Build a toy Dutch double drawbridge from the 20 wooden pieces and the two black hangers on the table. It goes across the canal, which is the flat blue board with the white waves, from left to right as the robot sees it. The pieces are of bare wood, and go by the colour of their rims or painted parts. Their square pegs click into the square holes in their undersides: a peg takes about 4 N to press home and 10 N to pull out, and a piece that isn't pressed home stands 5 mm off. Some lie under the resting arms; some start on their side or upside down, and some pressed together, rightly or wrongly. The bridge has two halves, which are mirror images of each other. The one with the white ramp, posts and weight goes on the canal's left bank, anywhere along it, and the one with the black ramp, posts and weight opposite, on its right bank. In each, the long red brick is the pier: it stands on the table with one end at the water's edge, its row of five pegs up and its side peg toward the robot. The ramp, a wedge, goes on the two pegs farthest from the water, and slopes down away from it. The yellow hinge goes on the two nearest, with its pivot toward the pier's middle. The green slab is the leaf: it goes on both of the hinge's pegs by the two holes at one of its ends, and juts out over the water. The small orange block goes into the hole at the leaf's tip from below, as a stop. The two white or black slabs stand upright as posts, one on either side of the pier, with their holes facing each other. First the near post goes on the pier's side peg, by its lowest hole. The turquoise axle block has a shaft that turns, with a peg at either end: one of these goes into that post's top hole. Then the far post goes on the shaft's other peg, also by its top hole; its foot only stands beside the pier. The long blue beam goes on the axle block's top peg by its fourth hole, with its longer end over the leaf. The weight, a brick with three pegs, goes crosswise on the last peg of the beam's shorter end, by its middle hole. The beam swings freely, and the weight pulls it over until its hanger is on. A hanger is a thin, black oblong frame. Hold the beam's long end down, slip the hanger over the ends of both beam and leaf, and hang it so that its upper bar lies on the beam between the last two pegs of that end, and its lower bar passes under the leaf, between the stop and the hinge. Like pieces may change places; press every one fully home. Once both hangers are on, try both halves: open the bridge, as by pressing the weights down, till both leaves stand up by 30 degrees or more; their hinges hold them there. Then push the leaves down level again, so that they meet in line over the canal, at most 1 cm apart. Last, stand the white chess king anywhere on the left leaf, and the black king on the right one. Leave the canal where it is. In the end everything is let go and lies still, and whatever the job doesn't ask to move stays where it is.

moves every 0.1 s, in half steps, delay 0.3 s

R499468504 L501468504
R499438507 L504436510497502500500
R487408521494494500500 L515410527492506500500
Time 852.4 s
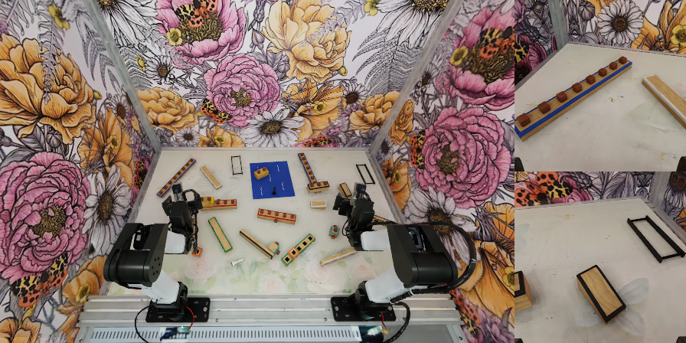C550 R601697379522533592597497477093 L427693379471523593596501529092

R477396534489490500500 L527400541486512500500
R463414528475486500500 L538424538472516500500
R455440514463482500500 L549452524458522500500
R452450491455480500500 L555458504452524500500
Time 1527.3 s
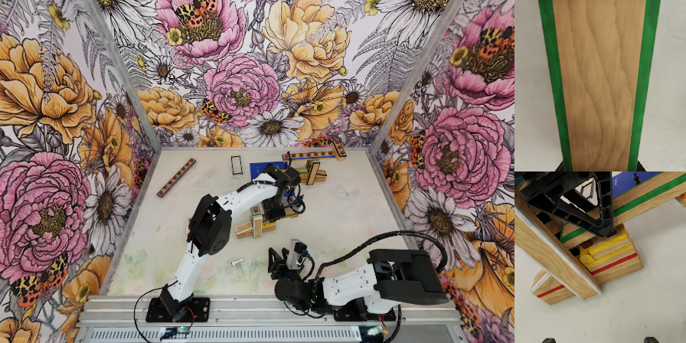C550 R521700324468529590587547516054 L517699355498600502526502404031

R506498500503504500500 L504498499
R504498501504504499500
R504498501504504501500
R504498501504504501500 L504500499
R504498501503504500500 L507502499497502497490
R506500500504504499500 L506502500
R507500501504504499500 L506502500
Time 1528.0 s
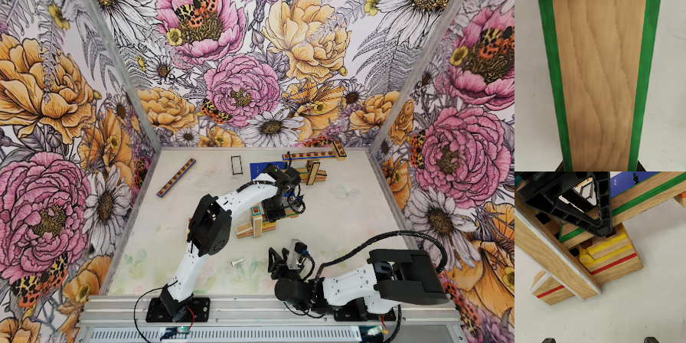C550 R521699324468528590586548516054 L517699355498600502526502404031

R507500501504504499500 L506502500
R507500501504504499500 L507502499
R507500501504504499500 L507502499
R507500501504504499500 L507502499
R506500500 L507502499
L507502499
L506502500
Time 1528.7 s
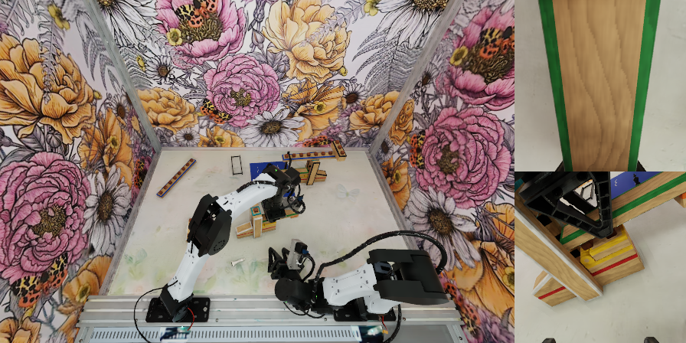C550 R521699324468528591586548515054 L517699355498600502526502404031

L506502500
L507502499
L507502499
L507502499
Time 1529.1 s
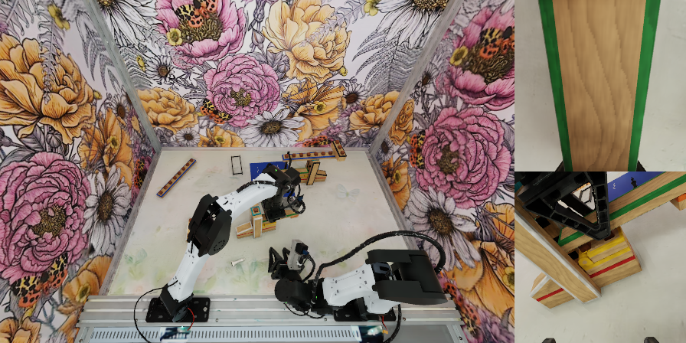C550 R521699324469527591586548515054 L517699355498600502526502404031

L506502500
L506502500
L506502500
L507502499
L506502500
L506504500
L504504499
L506504497
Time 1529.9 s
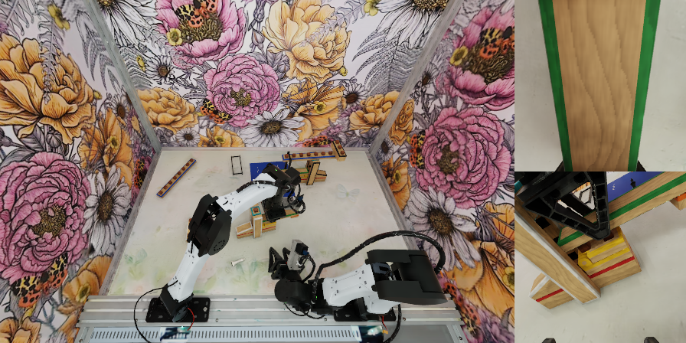C550 R522699324469527591587548515054 L518699355499600502526502404031

L504504499
L504504499
L504504499
L504504499
L504502499
L504500499
L506500500
L506500500
L504506499
L503512497
L503516497
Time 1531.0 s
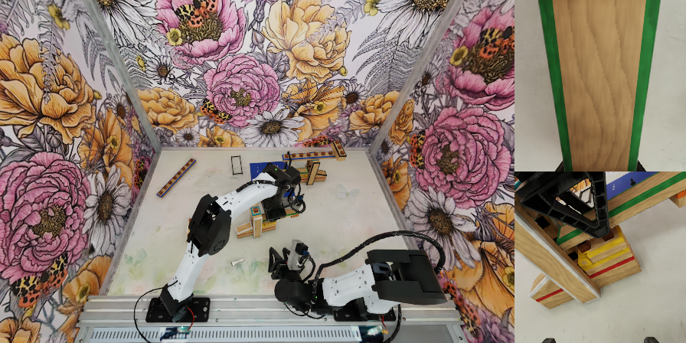C550 R522699324469527591587548515054 L518698355499600502526502404031

L503520497496502501490
L503522497
L503524497
L501524499
L501524499
L501524499
L503524497
L503524497
L503522497
L504522499
L501522499
L501520499
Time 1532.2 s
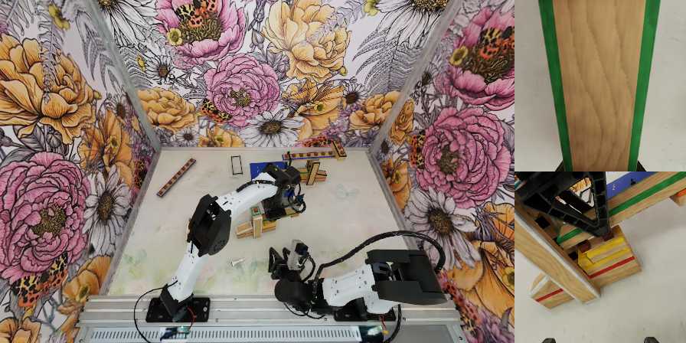C550 R522699324469527591587548515054 L518698355499600502526502404031

L501520499
L503520497
L503520497
L503520497
L501520499
L501520499
L501520499
L501520499
L501520499
L501518499
L501516499
L500510500
L500506500
L500506500
